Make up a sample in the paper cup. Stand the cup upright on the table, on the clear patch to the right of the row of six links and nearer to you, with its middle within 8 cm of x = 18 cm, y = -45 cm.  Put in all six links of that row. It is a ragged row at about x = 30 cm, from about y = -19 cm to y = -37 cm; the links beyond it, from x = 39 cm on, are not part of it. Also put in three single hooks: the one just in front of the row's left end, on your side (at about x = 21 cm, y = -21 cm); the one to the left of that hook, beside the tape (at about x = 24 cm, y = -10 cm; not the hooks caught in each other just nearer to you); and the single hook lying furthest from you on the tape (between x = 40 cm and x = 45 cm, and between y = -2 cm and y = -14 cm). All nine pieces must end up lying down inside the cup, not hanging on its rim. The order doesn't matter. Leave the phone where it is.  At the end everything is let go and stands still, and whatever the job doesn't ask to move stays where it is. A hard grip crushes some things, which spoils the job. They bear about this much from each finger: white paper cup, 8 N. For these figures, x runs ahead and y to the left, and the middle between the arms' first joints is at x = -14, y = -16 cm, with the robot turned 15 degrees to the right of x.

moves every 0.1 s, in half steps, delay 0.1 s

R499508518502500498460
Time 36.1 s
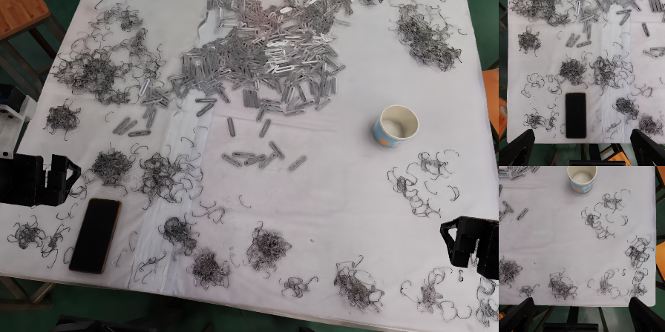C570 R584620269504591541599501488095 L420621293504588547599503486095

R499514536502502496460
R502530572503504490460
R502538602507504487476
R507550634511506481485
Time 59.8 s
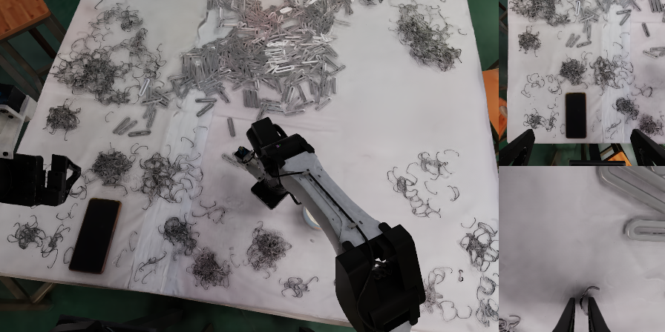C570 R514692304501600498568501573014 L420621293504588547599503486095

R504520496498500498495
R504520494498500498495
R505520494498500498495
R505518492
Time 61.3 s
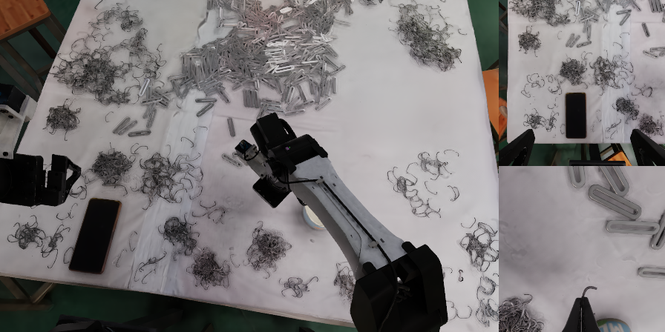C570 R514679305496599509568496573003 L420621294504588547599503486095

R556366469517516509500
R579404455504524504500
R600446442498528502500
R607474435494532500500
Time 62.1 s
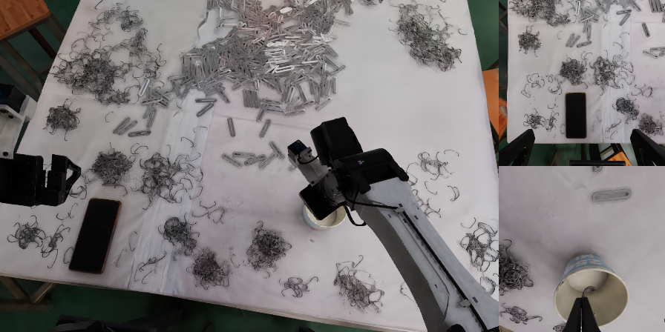C570 R538670295498600509582496557003 L420621294504588547599503486095

R525464490512510505500
R519462492514508505500
R515462491512508505500
R511460491512506503500
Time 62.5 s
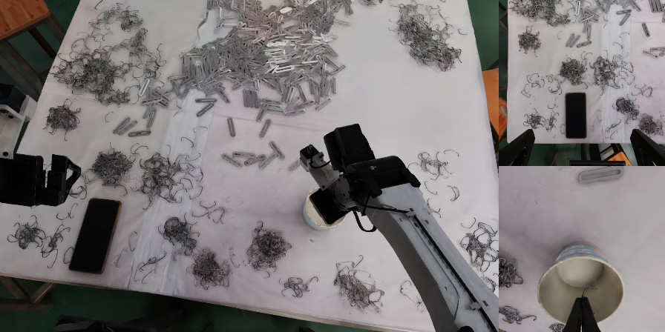C570 R543672293499600508585497553003 L420621294504588547599503486095

R506456496512504503500
R502456494512504503500
R502456494512504503500
R500456494512504503500
R500456494512504503500
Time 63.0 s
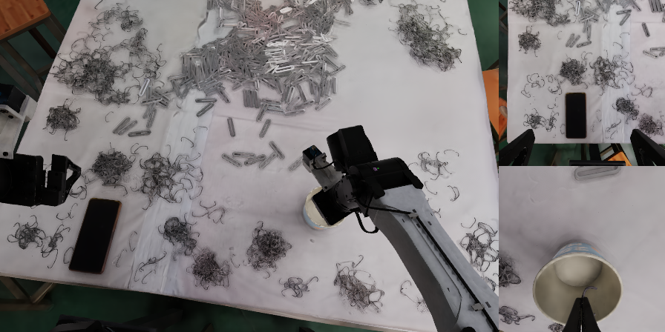C570 R543673293499600508585497552003 L420621294504588547599503486095

R500458494512502503500
R500470496508502503500
R500486496
hold
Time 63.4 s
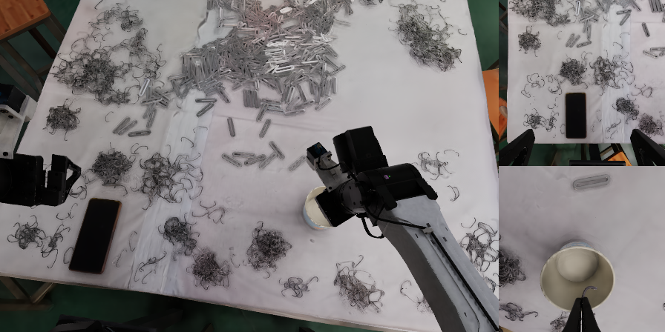C570 R543667293497599515586495550003 L420621294504588547599503486095

R500504496
R500504496
R500504498
R500504498
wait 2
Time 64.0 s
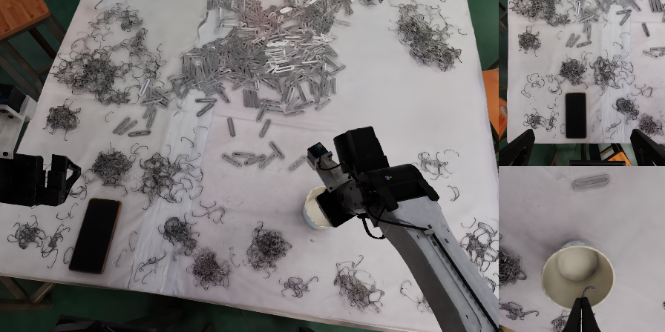C570 R544666293498599514586495550003 L420621294504588547599503486095

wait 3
R500520500494500498500
R498536500490500497500
R498560498482498495500
R498574498477500494500
R498574500478500496500
R498566504482500495500
